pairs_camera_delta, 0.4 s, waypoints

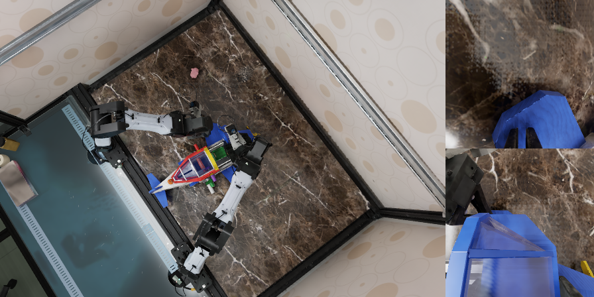R 38 -36 1254, -37 -49 79, 86 -49 10, 58. L -67 -79 1348, 41 0 91, 90 -18 -40, 7. Camera 1346, 0 -15 -99

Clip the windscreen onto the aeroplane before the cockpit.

R: position x=+10 y=+16 z=-3 rotation rx=+0.0 ry=+1.9 rz=+1.3 grip=-3 | L: position x=-17 y=+3 z=+25 rotation rx=-0.6 ry=-4.1 rz=+1.0 grip=-1
